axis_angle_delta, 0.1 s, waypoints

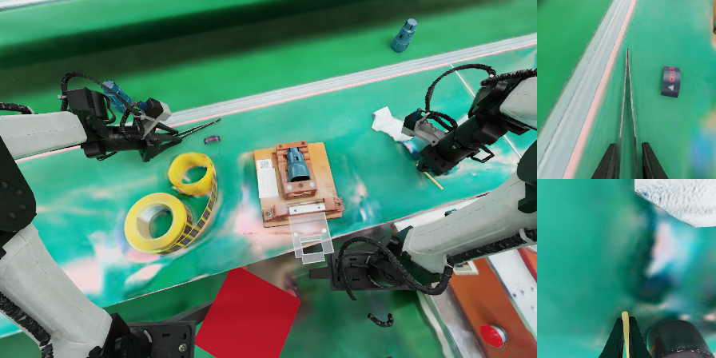R 188 -464 13, 2 2 -100, 29 -96 -2, 5. L 444 118 13, 18 -81 -56, -98 -21 -1, 22. Camera 51 -18 559, 36 -11 -93, -28 -96 1

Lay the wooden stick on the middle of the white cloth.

right position: 0.1 0.0 0.8; rotation: -0.63 -0.77 -0.07 0.8; gripper: 0.0
left position: -0.3 0.0 -0.4; rotation: 0.62 0.78 -0.04 1.8; gripper: 7.5
